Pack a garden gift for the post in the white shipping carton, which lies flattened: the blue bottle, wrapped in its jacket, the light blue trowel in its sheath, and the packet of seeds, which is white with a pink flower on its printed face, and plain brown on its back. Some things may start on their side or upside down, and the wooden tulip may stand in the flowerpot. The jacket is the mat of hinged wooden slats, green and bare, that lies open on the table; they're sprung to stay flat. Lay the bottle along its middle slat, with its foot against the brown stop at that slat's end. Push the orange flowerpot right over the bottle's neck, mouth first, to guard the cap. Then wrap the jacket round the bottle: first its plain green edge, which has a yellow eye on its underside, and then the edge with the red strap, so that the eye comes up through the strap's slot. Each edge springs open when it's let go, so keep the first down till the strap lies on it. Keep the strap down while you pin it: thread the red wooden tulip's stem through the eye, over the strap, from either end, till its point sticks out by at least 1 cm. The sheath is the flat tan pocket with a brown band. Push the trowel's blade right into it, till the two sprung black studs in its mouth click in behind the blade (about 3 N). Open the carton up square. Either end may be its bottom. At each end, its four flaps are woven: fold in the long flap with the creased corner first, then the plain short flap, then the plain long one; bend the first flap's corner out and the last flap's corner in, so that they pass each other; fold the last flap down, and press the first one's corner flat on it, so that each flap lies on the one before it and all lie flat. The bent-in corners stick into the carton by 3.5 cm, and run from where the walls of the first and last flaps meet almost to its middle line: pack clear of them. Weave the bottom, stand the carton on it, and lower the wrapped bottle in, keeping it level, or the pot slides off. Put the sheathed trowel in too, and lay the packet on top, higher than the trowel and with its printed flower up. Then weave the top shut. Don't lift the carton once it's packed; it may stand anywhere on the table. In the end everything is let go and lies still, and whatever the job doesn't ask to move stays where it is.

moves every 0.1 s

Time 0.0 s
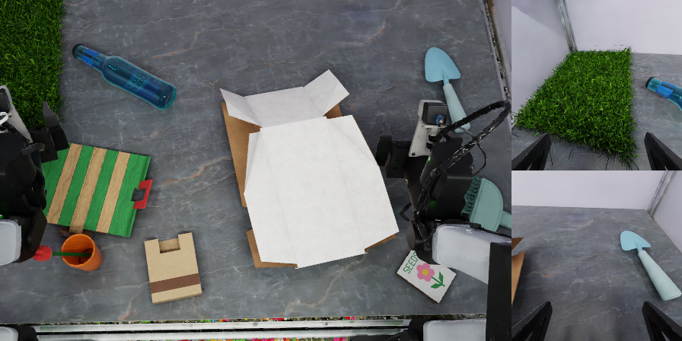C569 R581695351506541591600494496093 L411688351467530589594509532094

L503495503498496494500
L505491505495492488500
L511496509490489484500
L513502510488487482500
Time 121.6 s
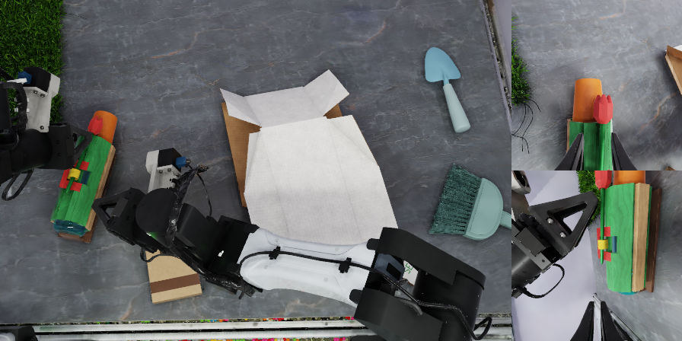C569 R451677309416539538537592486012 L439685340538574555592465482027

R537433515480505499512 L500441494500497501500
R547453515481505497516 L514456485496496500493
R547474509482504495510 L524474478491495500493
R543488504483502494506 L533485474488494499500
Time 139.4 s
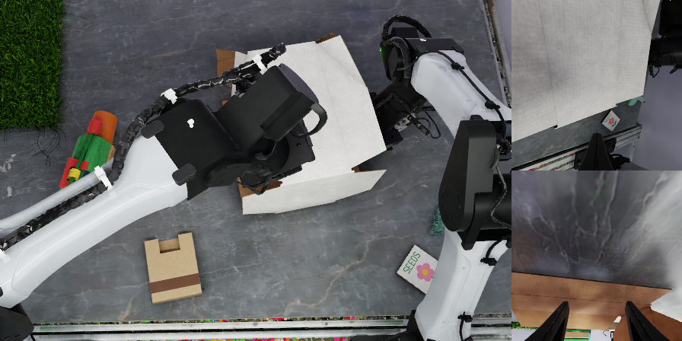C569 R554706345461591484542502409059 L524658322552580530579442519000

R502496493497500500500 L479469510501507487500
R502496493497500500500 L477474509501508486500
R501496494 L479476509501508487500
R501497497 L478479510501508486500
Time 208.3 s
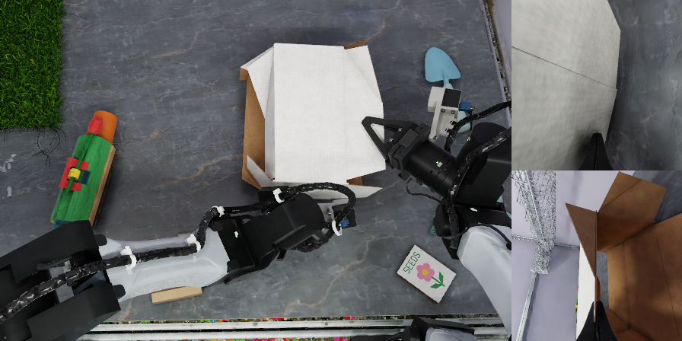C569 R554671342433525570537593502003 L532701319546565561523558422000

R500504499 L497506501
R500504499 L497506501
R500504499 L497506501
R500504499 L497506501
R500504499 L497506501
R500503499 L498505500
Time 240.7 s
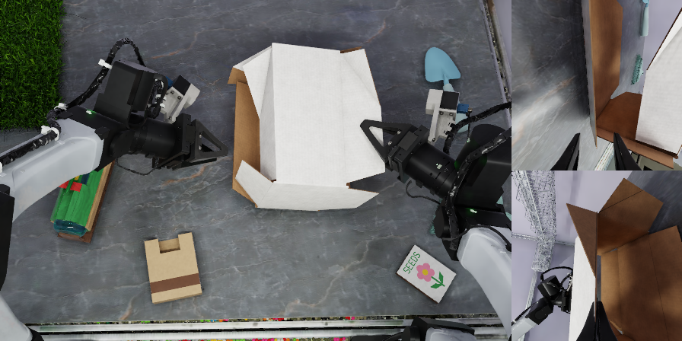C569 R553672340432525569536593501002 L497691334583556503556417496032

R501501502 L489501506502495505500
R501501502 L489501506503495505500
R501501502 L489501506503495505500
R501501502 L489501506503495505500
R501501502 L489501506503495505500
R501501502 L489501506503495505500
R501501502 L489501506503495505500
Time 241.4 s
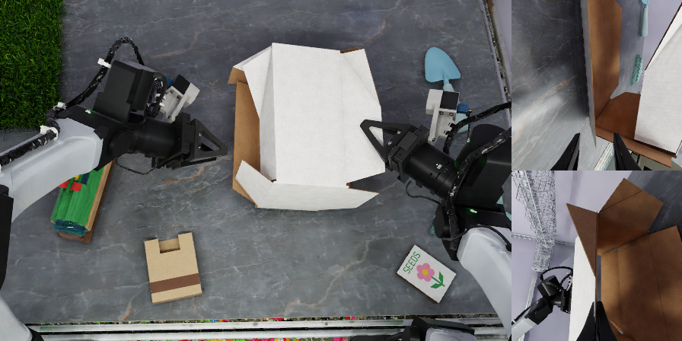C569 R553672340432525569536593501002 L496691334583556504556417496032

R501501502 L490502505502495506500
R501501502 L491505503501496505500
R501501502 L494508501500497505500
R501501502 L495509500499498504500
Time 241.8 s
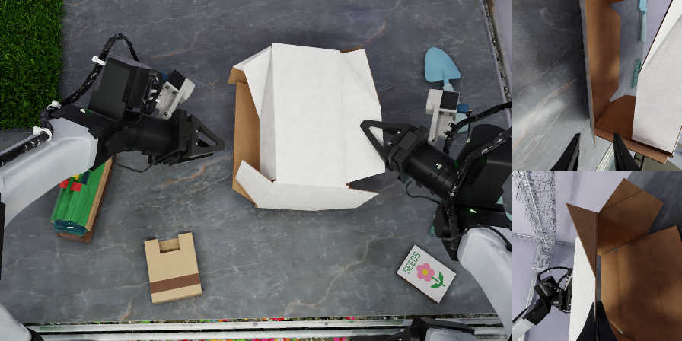C569 R553672340432525569536593501002 L495689336582557507557418495032

R501501502 L495509500499498504500
R501501502 L495509499499498503500
R501501502 L496508499499498503500
R501501502 L496508499499498503500
R501501502 L496508499499498503500
R501501502 L496508499499498503500
R501501502 L496508500499498503500
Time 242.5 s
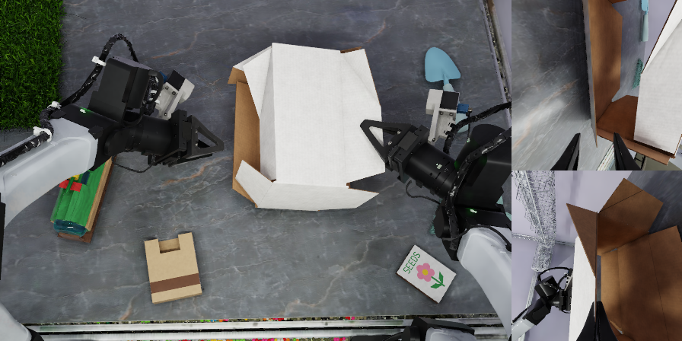C569 R553672340432525569536593501002 L495690336581558508558419495032

R501501502 L496507500499498503500
R501501502 L497505500
R501501502 L498504500
R501501502 L498504499
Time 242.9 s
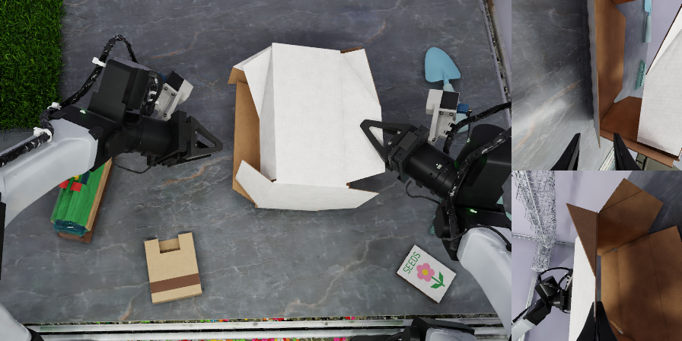C569 R553672340432525569536593501002 L494690336581559508559419496032

R501501502 L498503499
R501501502 L506493501500497509490
R501501502 L514482502501495517490
R501501502 L525472506500494522486
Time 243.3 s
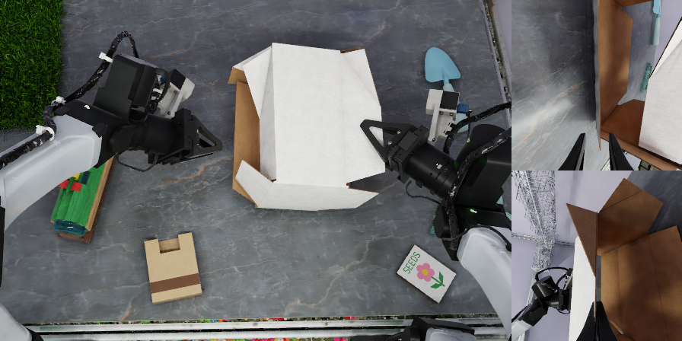C569 R553672340432525569536593501002 L496688337575565510566425496021

R501501502 L534467506499494524491
R501501502 L533467505497492524489
R501501502 L530476503494490525494
R501501502 L528489501491489528490
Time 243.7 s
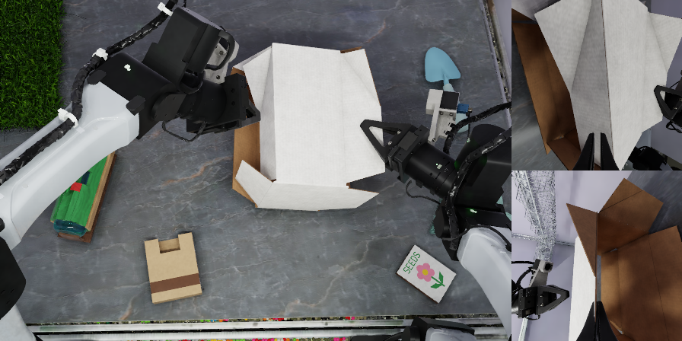C569 R553672340432525569536593501002 L512667341564575518577436492003

R501501502 L527496500491489530494
R501501502 L520515497492489529500
R501501502 L510532494492490528500
R501501502 L496542491491491524500
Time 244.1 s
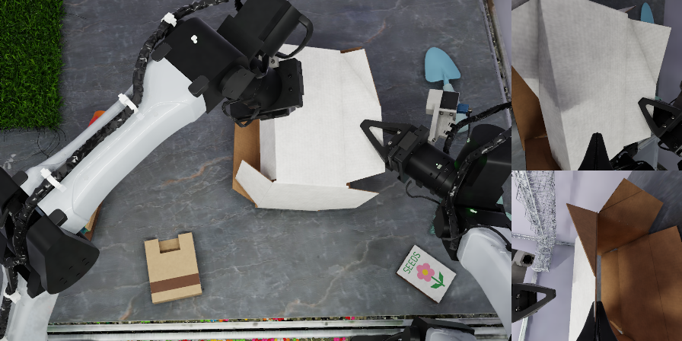C569 R553672340432525569536593501002 L524663342548585521587452496000

R501501502 L494538496494493516500
R501501502 L496530498498494508500
R501501502 L499525501500496504500
R501501502 L502519501501497502500
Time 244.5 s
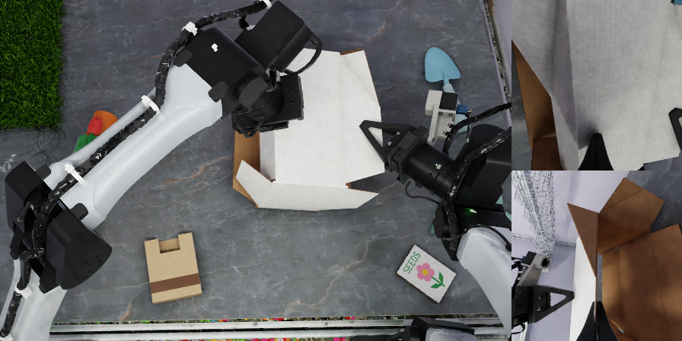C569 R553672340432526569535594500002 L522671341540590519591459501000

R501499503 L503511501
R501499502 L503514501
R501499502 L502517500500498502500
R501499502 L501520499499498503500
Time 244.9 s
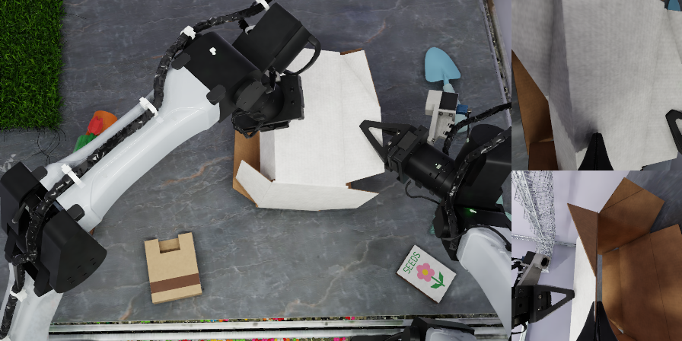C569 R553672340432526569535594500002 L523671342541589521591458500000

R501499502 L500520499499498503500
R501499502 L498518498497499503500
R501499502 L495516496495500504500
R501499502 L495516496494500504500
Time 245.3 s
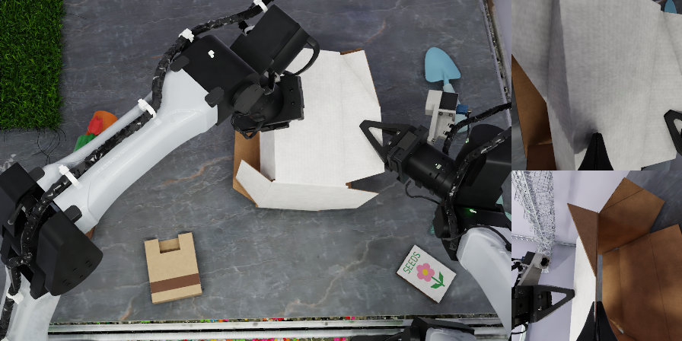C569 R553672340432526569535594500002 L523671342543588522590456500000

R501499502 L496516494494500504500
R501499502 L496516494494500504500
R501499502 L496516495495500505500
R501499502 L496516495495500505500
R501499502 L496516495495500505500
R501499502 L496516495495500505500
R501499502 L496516495495500505500
R501499502 L496516495495500505500
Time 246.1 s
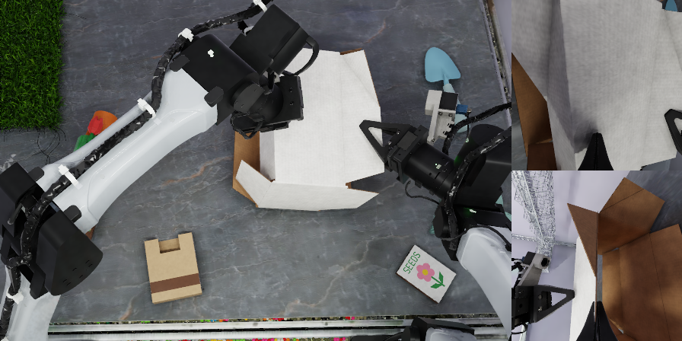C569 R553672340432526569535594500002 L523671342543588522590456500000

R502499502 L497516496495500504500
R502499502 L498515497496500504500
R502499502 L499515498497500503500
R502499502 L499514498497500503500
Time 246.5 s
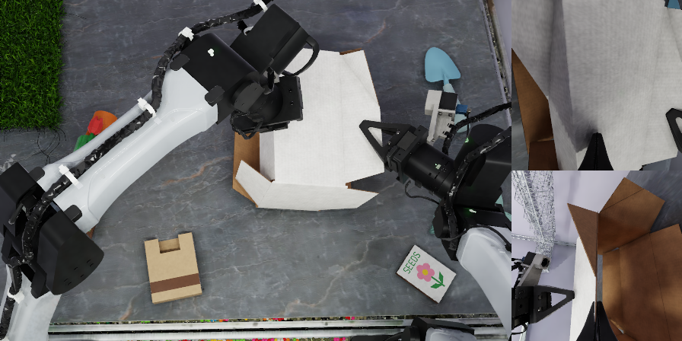C569 R553672340432526569535594500002 L522671341542588521590457500000

R502499502 L499515498497500503500
R502499502 L499515498497500503500
R502499502 L499515498497500503500
R502499502 L499515498497500503500
R502499502 L499515498497500503500
R502499502 L499515498497500503500
R502499502 L499514498497500503500
R502499502 L499514498497500503500
R502499502 L499513498497500503500
R502499502 L499513498497500503500
R502499502 L499513498497500502500
R502499502 L499513498497500502500
R502499502 L499513498497500502500
R502499502 L499514498497500503500
R502499502 L499514498497500503500
R502499502 L499513498497500503500
R502499502 L499513498497500503500
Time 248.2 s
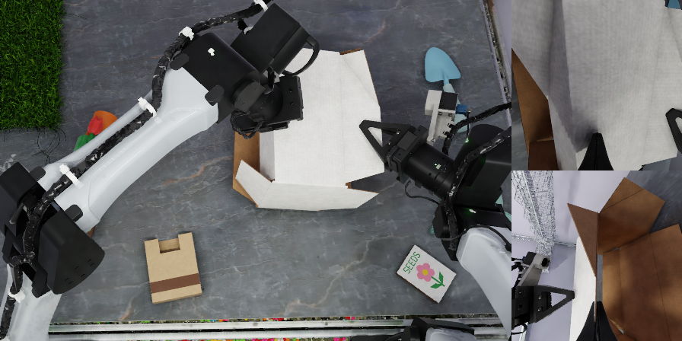C569 R553672340432525569535594500002 L522671341542588521590457500000

R502499502 L500513499498500502500
R502499502 L500514499499500501500
R502499502 L500517499
R502499502 L498520498
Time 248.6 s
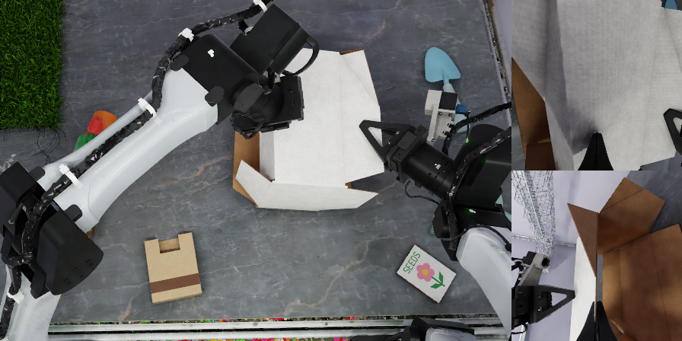C569 R553672340432525569535594500003 L523671342544587521589455500000

R501499502 L498519498
R501499502 L497522497497499504500
R502499502 L496525497496499505500
R502499502 L495524497496499506500
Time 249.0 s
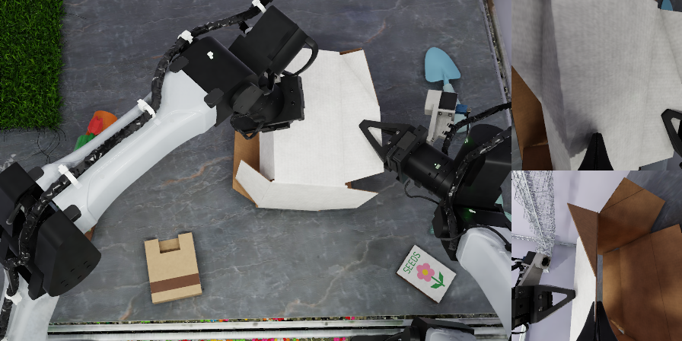C569 R553672341432526569535594500003 L524671342545587521589454499000

R502499502 L494524497496499506500
R502499502 L494524496496499506500
R502499502 L494524497496499506500
R502499502 L494524497496499506500
R501499502 L493524497496499506500
L494524497496499506500
R501499502 L494524496496499506500
R502499502 L494524496496499506500
R502499502 L493524496495499506500
R502500502 L493524497495499506500
R502499502 L493524496495499506500
R502499502 L494524495496499506500
R501499501 L500500500500500500500
hold
R501499501
R502499502
R502499502
R502499502
R502499502
R502499501
R501499501
R501499501
hold
R502499502
R502499502
R501499501
R501499501
R501499501
R502499502
R502499502
R502499502
R502499501
R502499501
R499500501 L498499500500501499500
R497500500502502499498 L497497501501501497500
R496500500502502499498 L495499501
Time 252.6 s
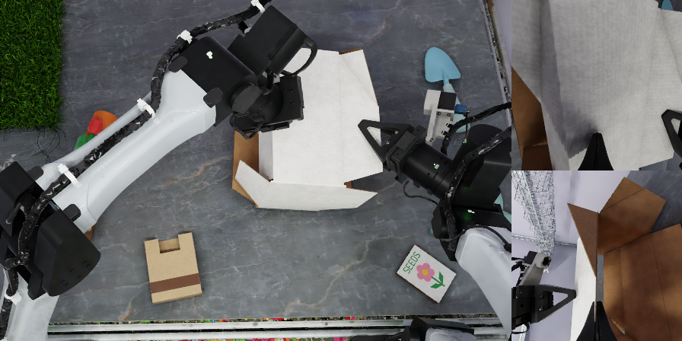C569 R552672341432525569535594500003 L523672342545587521589454499000

R496500500 L494501500
R497500501 L495500500
R497500501 L497500500
R497500501 L497501501
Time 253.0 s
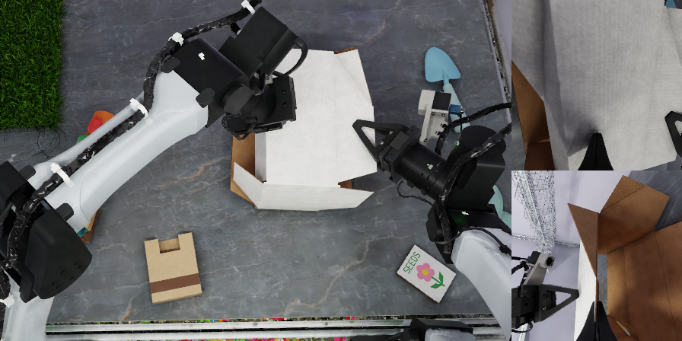C569 R550672341432525569535594501003 L521673342546587521589453500000

R498500501 L497501501
R498502501 L497502500
R498504501500502499498 L498502500
R499502501500501499498 L500504500501501500500
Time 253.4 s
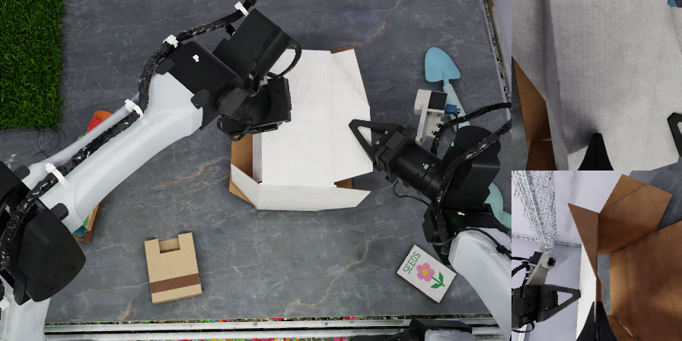C569 R549672341433525570535594501003 L520674342546586521588453500000

R501500502 L500507499500500502500
R501500502500500499498 L500507499
L500506500
L500506501
L500506501
L500506501
L500506501
L500506501
L500506501
L500506501
L500506501
L500506501
L500506501
L500506501
L500506501
L500501501
L500495500
L499490500
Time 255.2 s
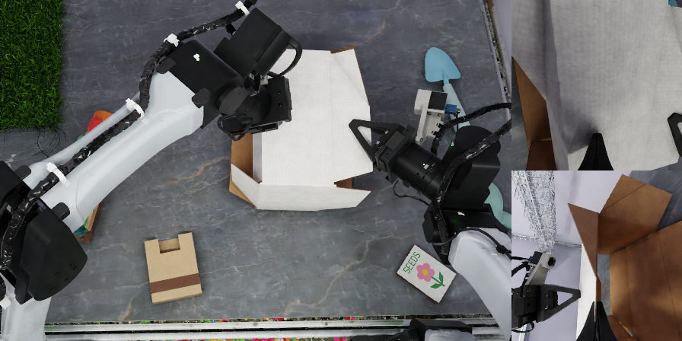C569 R549672341433525570535594501003 L520674342545587521589454500000

L499485500501500500500
L499485500
L500485500
L501485501503500498500
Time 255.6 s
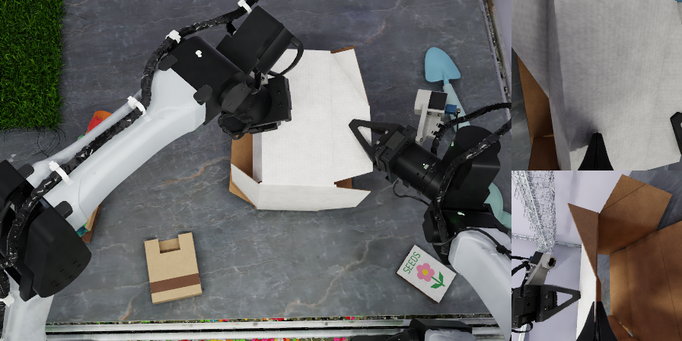C569 R549672341433525570535594501003 L519674342544588519589455501000

L502485502503500497500
L502485502503500497500
L502485502503500497500
L502485502503500497500
L502485502503500497500
L502485502503500497500
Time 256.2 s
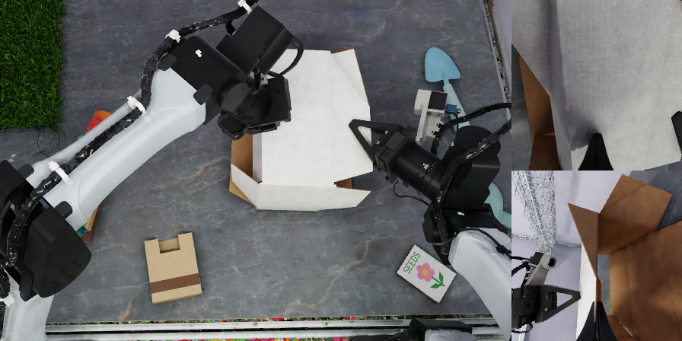C569 R549672341433525570535594501003 L519674341543588518590456501000

L502486502503500497500
L503486503504500497500
L503486503504500497500
L503486504504500497500
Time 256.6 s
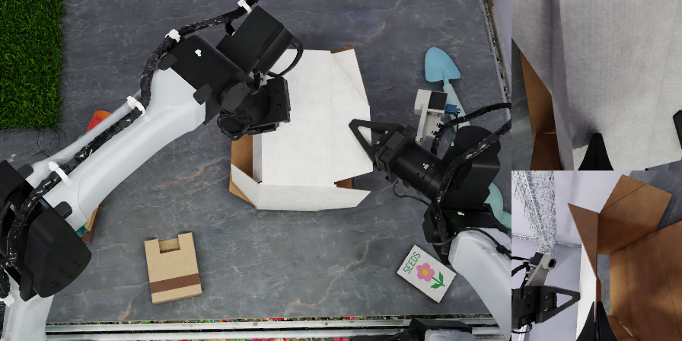C569 R549672341433525570535594501003 L518674341543589518590456502000

L503487504504500497500
L504487504504500497500
L504486504504500496500
L504486504504500496500
L504486504504500496500
L504486505504500496500
L505486505504500496500
L505486504504500496500
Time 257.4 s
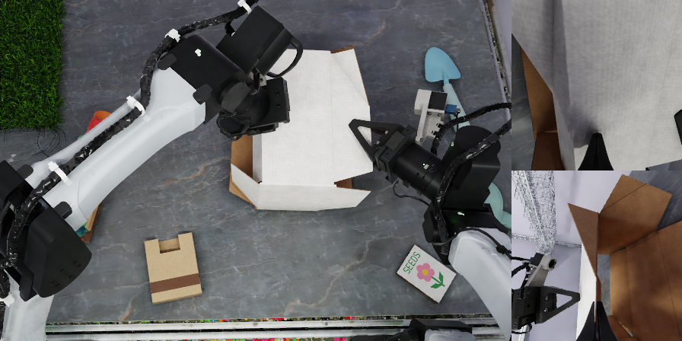C569 R549672341433525570535594501003 L518674341542589517590457502000

L505486504504500496500
L505486505505500496500
L505486505505500496500
L505486505504500496500
L505486505504500496500
L505486505505500496500
L506486506505500496500
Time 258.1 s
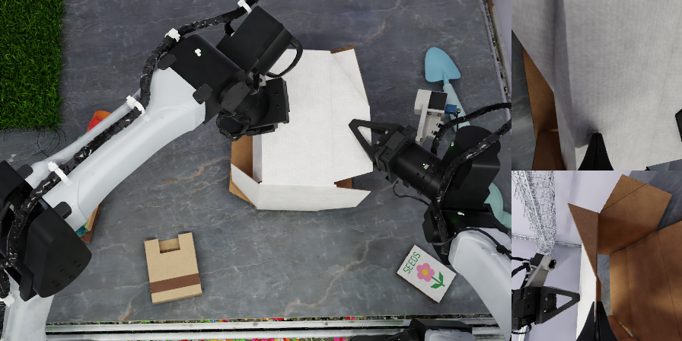C569 R549672341433525570535594501003 L518674340542589517590457502000

L506486506505500496500
L506486506505500496500
L506486506505500496500
L506486506505500496500
L506487506505500496500
L505489505504500496500
L504490503503500497500
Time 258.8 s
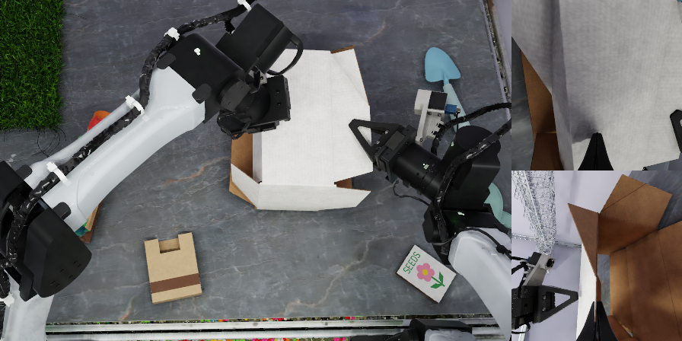C569 R549672341433525570535594501003 L518673341543589518590456502000

L503491502503500497500
L503491502503500497500
L503492502503500497500
L503492502502500497500
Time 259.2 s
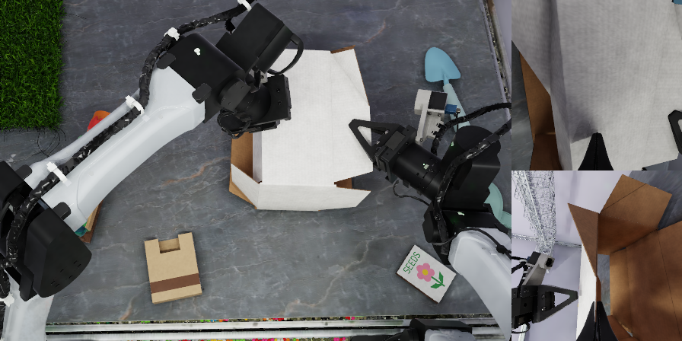C569 R549672341433525570535594501003 L519672341543588519590456501000

L502492501502500498500
L502492501502500498500
L495484500501502489500
L488476499500503481500
L475478495499504476500
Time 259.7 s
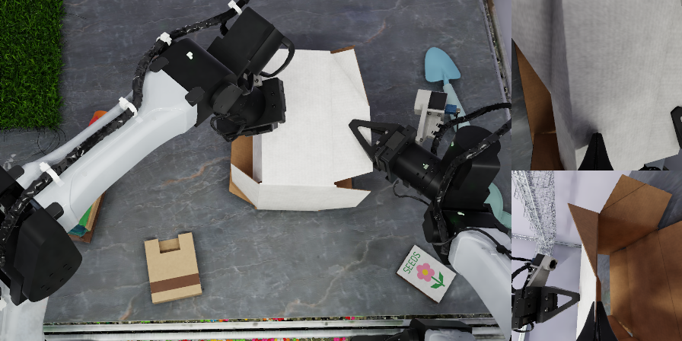C569 R549672341433525570535594501003 L516674340548586516587451502000

L465476497500504472500
L475478498502505476500
L481486497503506476500
L484494496503507476500
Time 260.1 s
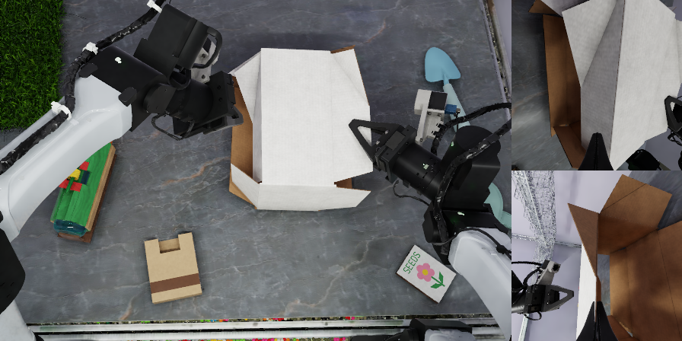C569 R549672341433525570535594501003 L504673340563576514577436506000

L483499491502508478500
L485504496500506477500
L491507498500505476500
L495511496500505477500
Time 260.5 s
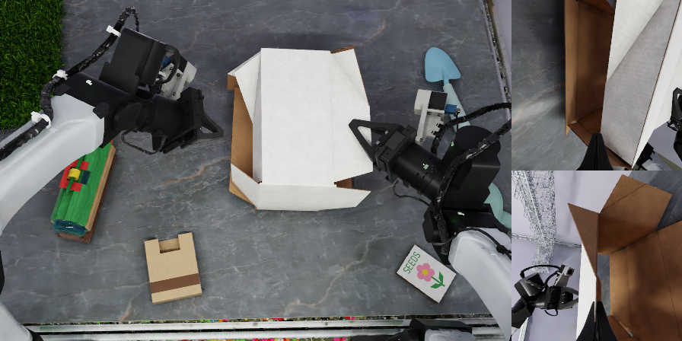C569 R549672341433525570535594501003 L497681339573568509567426509000

L511512494500506480500
L526510495502507482500
L527506498502506486500
L526503503503503491500
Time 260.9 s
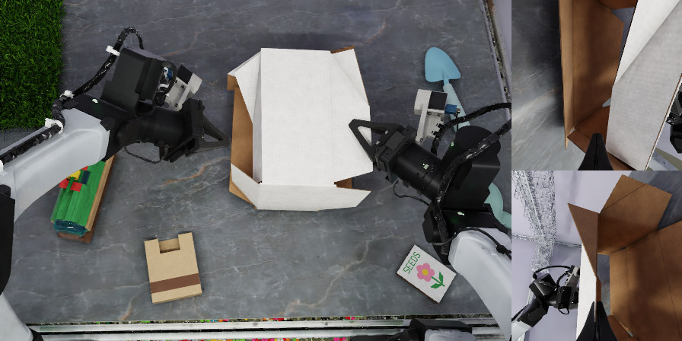C569 R549672341433525570535594501003 L500688338582557506557418507000

L523496510505500494500
L526492509505500495500
L530491507504499496500
L532493504503499496500
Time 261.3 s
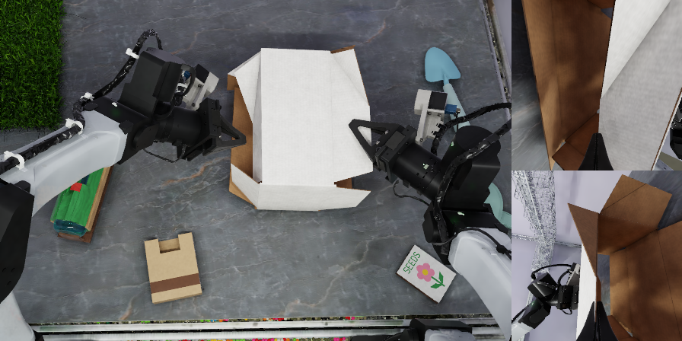C569 R549672341433525570535594501003 L508688339583555507555417505000

L531496503502499496500
L509490499500500497500
L488482495499500497500
L473475490498501497500
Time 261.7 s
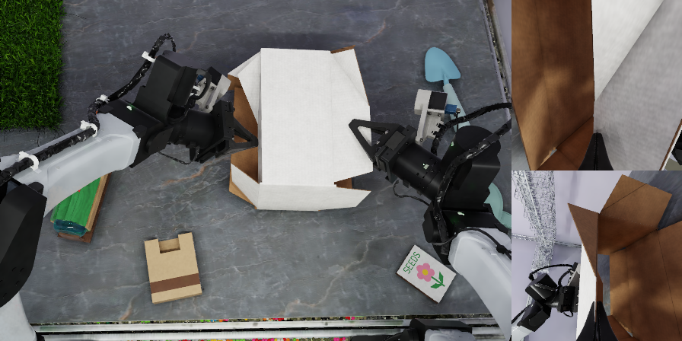C569 R549672341433525570535594501003 L510688339583556507555417506000

L476474488499502496500
L476455485502503495500
L480442480503504495500
L478454468501504496500
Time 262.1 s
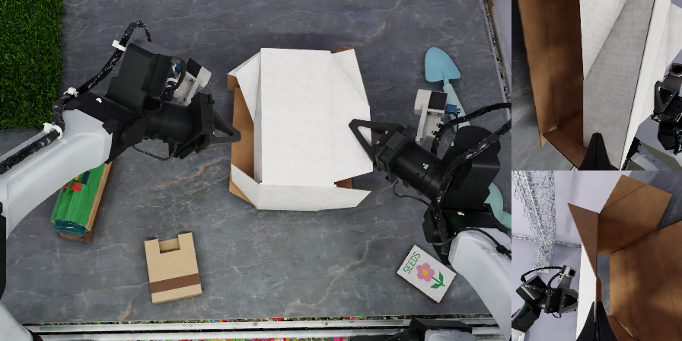C569 R549672341433525570535594501003 L504680337583555508555417507000

L476469462501504496500
L474489456499503497500
L480503462496503499500
L485514467498502499500
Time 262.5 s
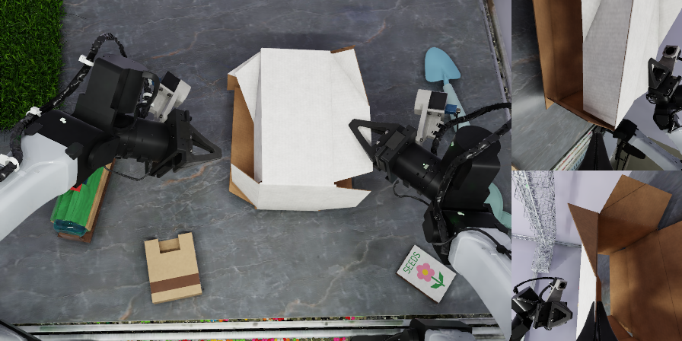C569 R549672341433525570535594501003 L497674327583555508554416506000

L490519471503501497500
L492519473505501497500
L497520482505501497500
L502520492506500496500
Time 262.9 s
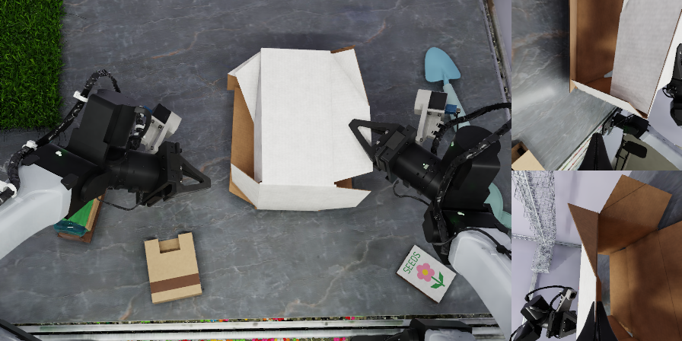C569 R549672341433525570535594501003 L492684318582557506556418508000

L504528491505500496500
L504525492503500497500
L512526497502500497500
L520527502502500497500
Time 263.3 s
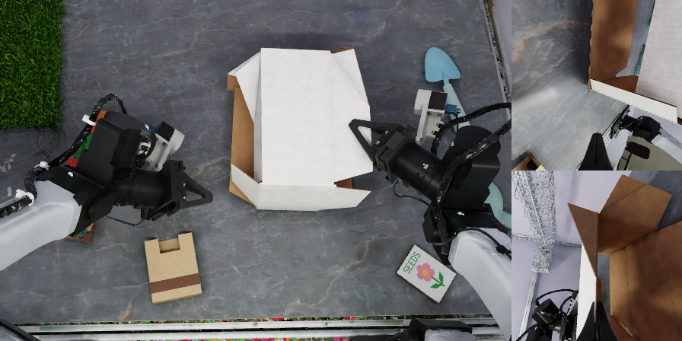C569 R549672341433525570535594501003 L493693315582557506556418508000

L518520502502500497500
L519508506503499496500
L521493513506499494500
L522490519504500495500
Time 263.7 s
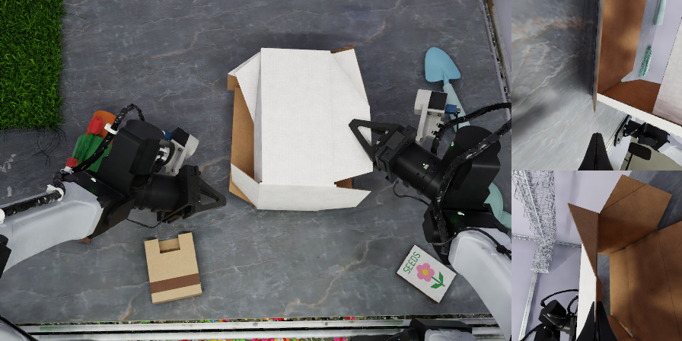C569 R549672341433525570535594501003 L499699317582556506556417507000

L520490524501501496500
L522492527500500498500
L524496524
L528497518500499498500
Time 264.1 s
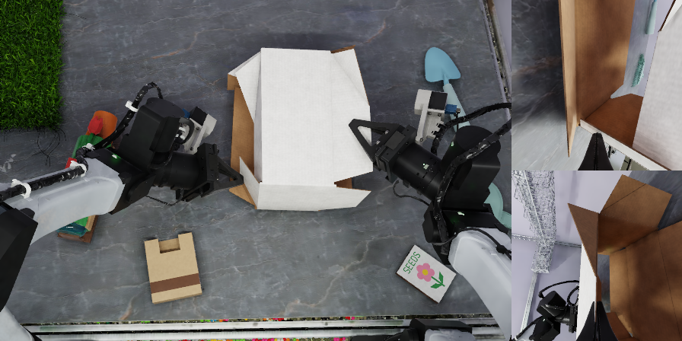C569 R549672341433525570535594501003 L506697325583555507555416505000

L531494516503499497500
L510487504502500497500
L489480496501501496500
L478477492500502496500
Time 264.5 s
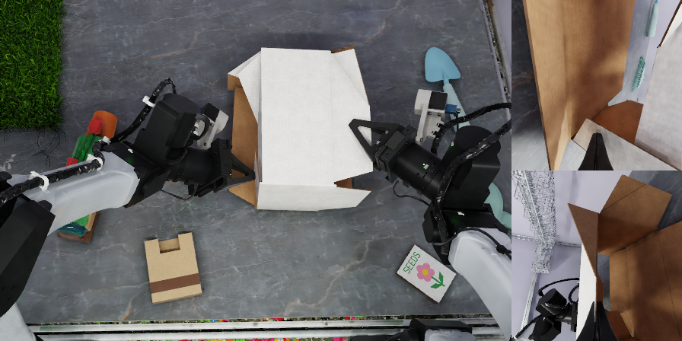C569 R549672341433525570535594501003 L510697327583556507555417506000

L472480502500504499500
L471487514500507501500
L474494519499508503500
L478504522499509503500
